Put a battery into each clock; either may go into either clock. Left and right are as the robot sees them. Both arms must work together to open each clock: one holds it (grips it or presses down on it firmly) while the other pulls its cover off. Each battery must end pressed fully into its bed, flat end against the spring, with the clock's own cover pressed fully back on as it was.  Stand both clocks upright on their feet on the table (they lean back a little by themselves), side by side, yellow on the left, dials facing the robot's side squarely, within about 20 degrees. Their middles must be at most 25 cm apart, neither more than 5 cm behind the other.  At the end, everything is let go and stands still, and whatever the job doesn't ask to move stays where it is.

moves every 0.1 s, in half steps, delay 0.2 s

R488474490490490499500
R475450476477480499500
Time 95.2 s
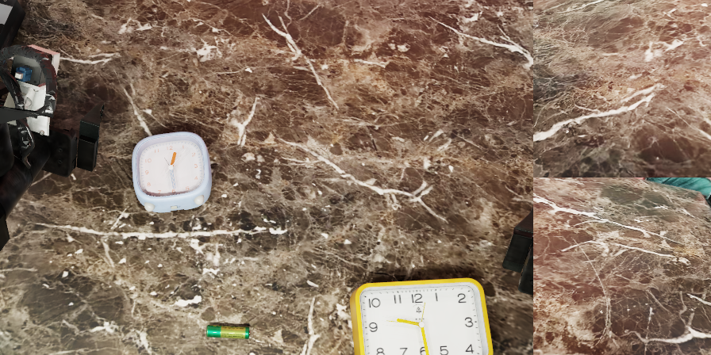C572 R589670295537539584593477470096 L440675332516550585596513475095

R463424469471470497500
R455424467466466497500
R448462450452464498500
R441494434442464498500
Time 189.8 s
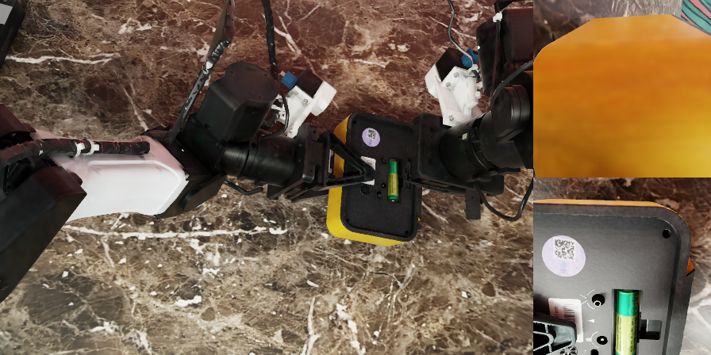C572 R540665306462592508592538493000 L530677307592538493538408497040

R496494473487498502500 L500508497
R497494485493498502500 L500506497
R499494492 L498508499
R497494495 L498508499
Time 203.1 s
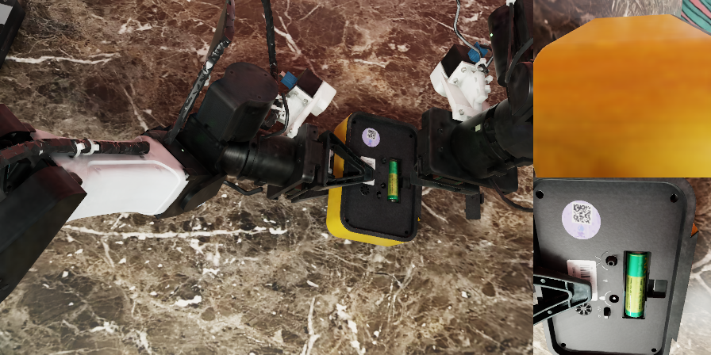C572 R540662303462592501592538492000 L530677307592539493538408497040

L498506499
L498506499
R499510523507502495500 L498506499
R496518541511504491500 L500506497
R497522544509504489500 L500506497
R500532540509506489500 L498506499
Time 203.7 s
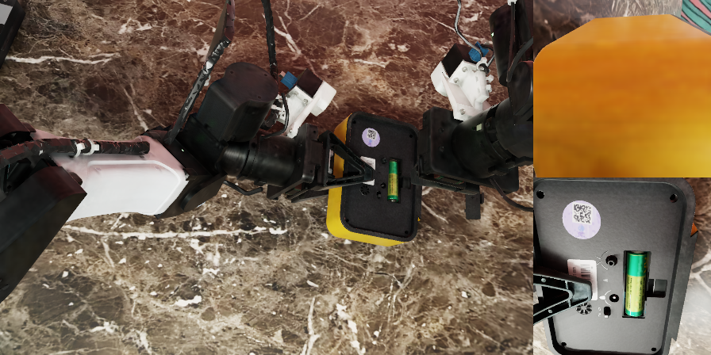C572 R540663304462592502592538493000 L530677307592539493538408497040

R499534528509506489500 L498506499
R501536524509504489500 L498506499
R501536514503504490500 L498506499
R502538507501504493500 L500506497
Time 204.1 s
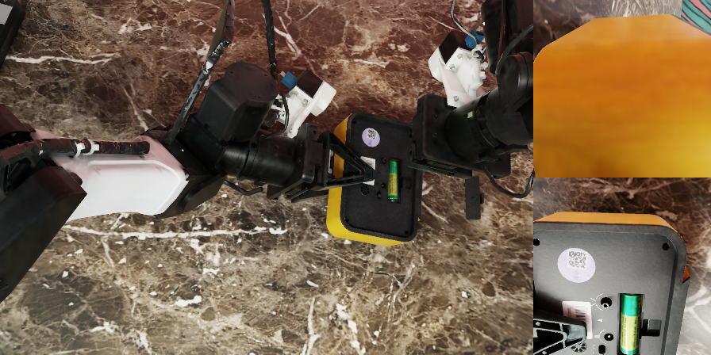C572 R540666309465593507593536493000 L530677307592539493538408497040

R502538501498504493500 L500506497
R500538497498504493500 L498506499
R501538498498502493500 L498506499
R500538497498502493500 L498506499
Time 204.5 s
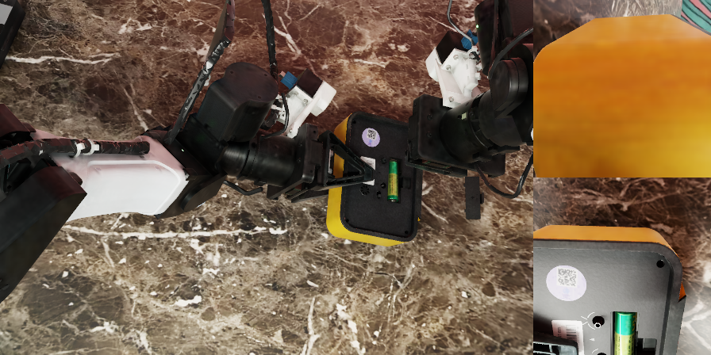C572 R540669310466594507593535493000 L530677307592539493538408497040

R500538497500502494500 L498506499
R501532496498502496500 L498506499
R501526496 L500506497
R500518497 L500506497
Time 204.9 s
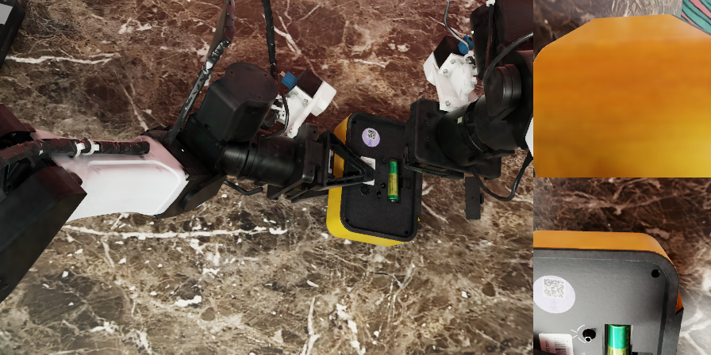C572 R540672310466594507594534493000 L530677307592539493538408497040

R500518497498502496500 L498506499
R500518494497502495500 L498506499
R500518494497502495500 L498506499
R501518496497502495500 L500506497
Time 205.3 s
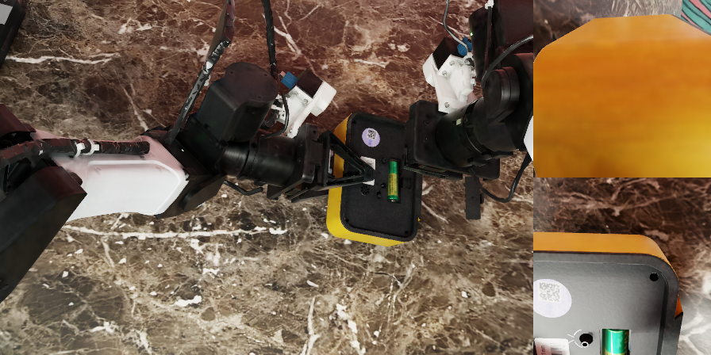C572 R540672310466594508594535493000 L530677307592539493538408497040

R501518496498502496500 L500506497
R500518497 L498506499
R500516497498502496500 L498506499
R500518494497502495500 L498506499
R500516494497502495500 L498506499
R501516496497502495500 L500506497
R501516496498502496500 L500506497
R500516497 L500506497
R500516497 L498506499
R500516497 L498506499
R501516496498502496500 L498506499
R500516494497502495500 L498506499
R500516494497502495500 L498506499
R501516496497502495500 L500506497
R500516497 L500506497
R500516497 L498506499
R501514498 L498506499
R498514499 L498506499
R498514499 L500506497
R496530499 L500506497
R491544498 L498506499
R489556491 L498506499
R490558487498502496500 L498506499
R494544492500504494500 L498506499
R495540493500504494500 L500506497
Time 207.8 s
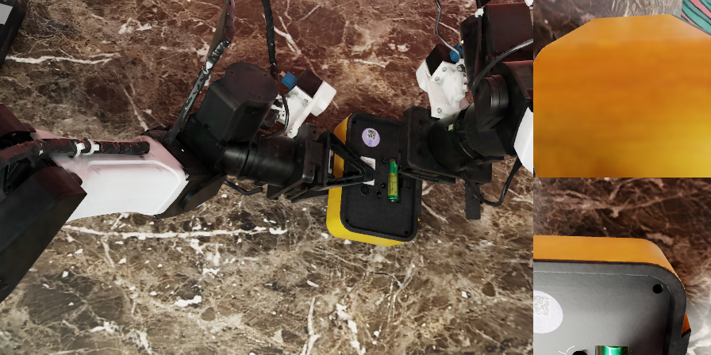C572 R539677309466594507594535493000 L530677307592539493538408497040

R493546486500504494500 L500506497
R492552485500502494500 L498506499
R492552485497502495500 L498506499
R491556482494500495500 L498506499
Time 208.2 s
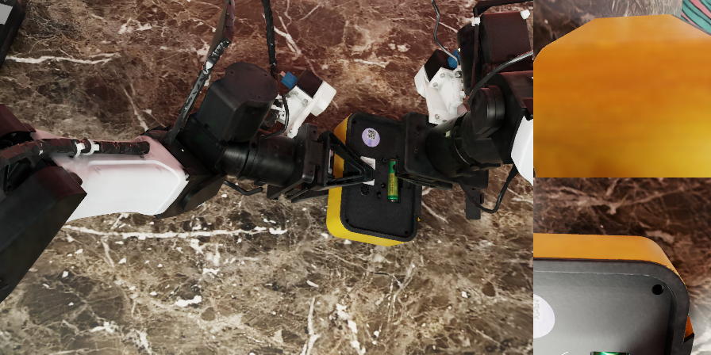C572 R539677309466593510593535493000 L530677307592539493538408497040

R490562481492500494500 L500506497
R490568478492500494500 L498506499
R487572476492500494500 L498506499
R488572477490500494500 L498506499
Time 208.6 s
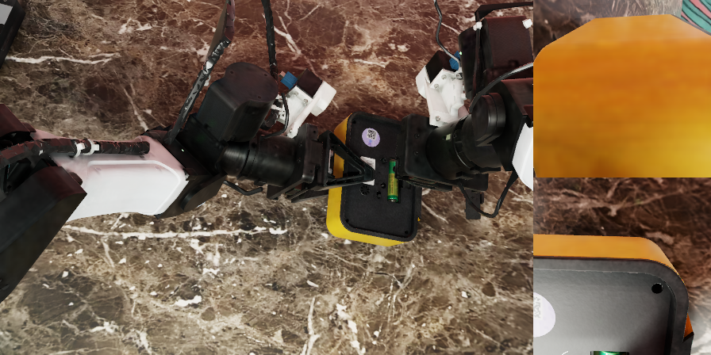C572 R539677309465593512593536493000 L530677307592539493538408497040

R488572477488500492500 L498506499
R488572477488500492500 L498506499
R488572477488498492500 L500506497
R488572477488498492500 L500506497
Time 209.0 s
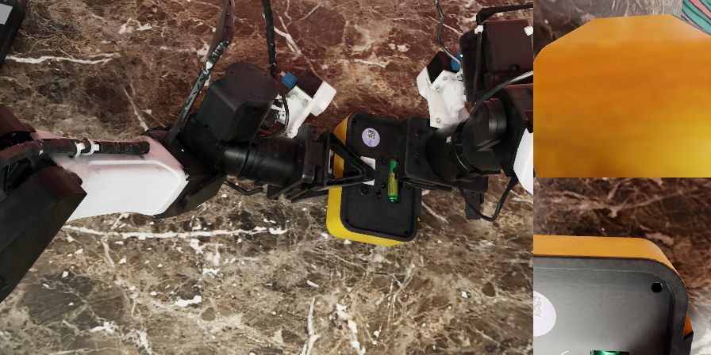C572 R539677310465593513593536493000 L530677307592539493538408497040

R488572477488498492500 L498506499
R488572477488500492500 L498506499
R488572477488500492500 L498506499
R495548485488498492500 L498506499
R501524493488498492500 L500506497
R503506490488498492500 L500506497
R507490485490498494500 L498506499
R505492463492498494500 L498506499
R501496446497500495500 L500506497
R499498452 L498506499
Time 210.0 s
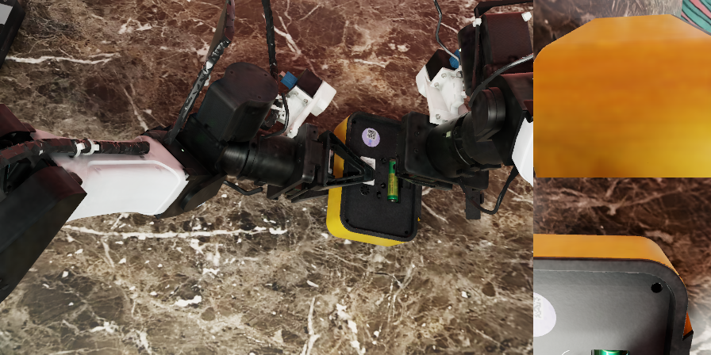C572 R539676309466594508593535492000 L530677307592539493538408497040

R495512459 L498506499
R488526480 L500506497
R490526484 L500506497
R488534480 L498506499
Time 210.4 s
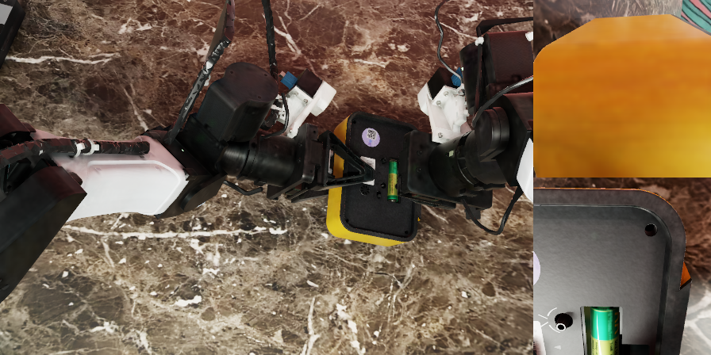C572 R539676304466594508593535492000 L530677307592539493538408497040

R487542476497500495500 L498506499
R485548471494498495500 L498506499
R485548471492498494500 L498506499
R485552469490498494500 L498506499
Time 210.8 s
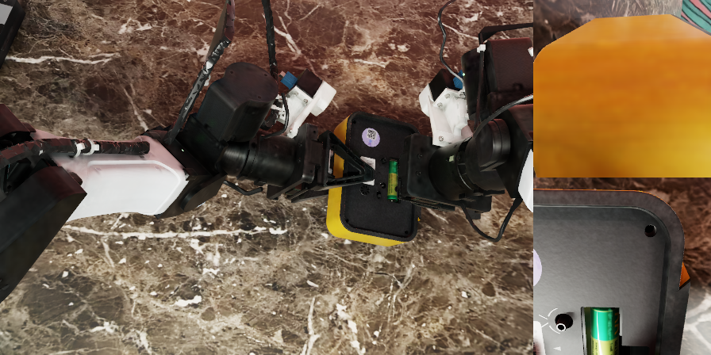C572 R539677304466593512593535492000 L530677307592539493538408497040

R483558465490498494500 L498506499
R483564462488498495500 L500506497
R481568460487498494500 L500506497
R480572459485498496500 L500506497
